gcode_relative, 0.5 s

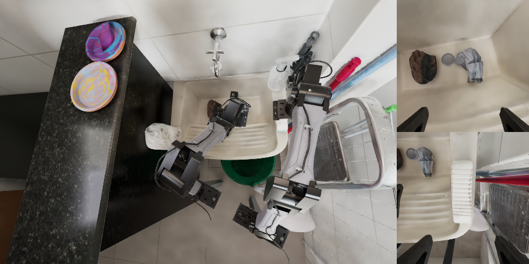R 433 -58 160, 14 6 -99, 42 -91 0, 77. L 388 151 28, 50 13 -86, 26 -97 0, 86. Camera 151 -10 876, 10 31 -95, 45 -86 -23

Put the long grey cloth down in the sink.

M2
